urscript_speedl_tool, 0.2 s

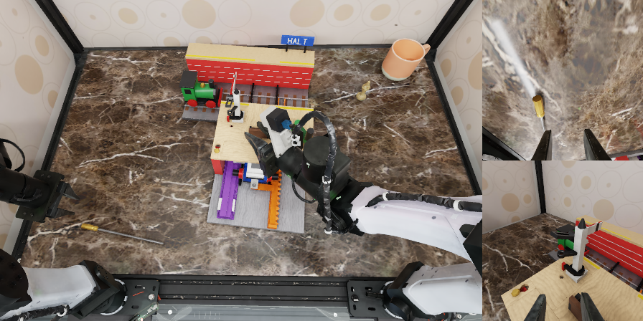R 18 530 323, -65 19 74, 75 -1 66, 33. L -407 626 195, 20 98 6, 21 -10 97, 30. Camera 702, -2 90 44, 100 3 0

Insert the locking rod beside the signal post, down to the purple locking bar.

speedl(in_tool([0.000, 0.000, 0.000, 0.00, 0.00, 0.00]), a=5) # right
rq_move(162) # right
speedl(in_tool([0.005, -0.028, 0.003, 0.09, -0.02, -0.03]), a=5) # left
rq_move(171) # left
